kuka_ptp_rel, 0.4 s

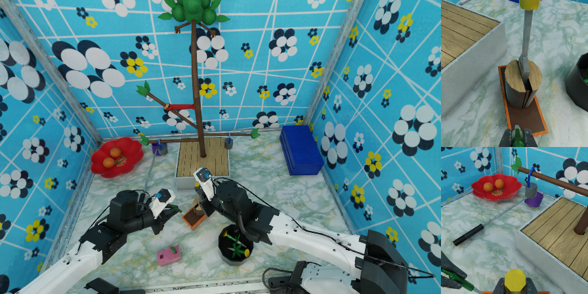R joints 53 73 47 6 10 3, 274 6 242, 69 63 -35, 68 -74 1, 14. L joints -26 59 29 -5 29 18, 242 96 159, 43 -75 -50, -87 -50 0, 9. Camera -65 -43 839, 65 -4 -76, -7 -100 -1

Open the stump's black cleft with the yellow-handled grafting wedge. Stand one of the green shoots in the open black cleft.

R: PTP_REL {A1 0.05, A2 1.91, A3 -0.13, A4 1.98, A5 0.03, A6 0.01}
R: GRIP(0.0)
L: GRIP(0.0)
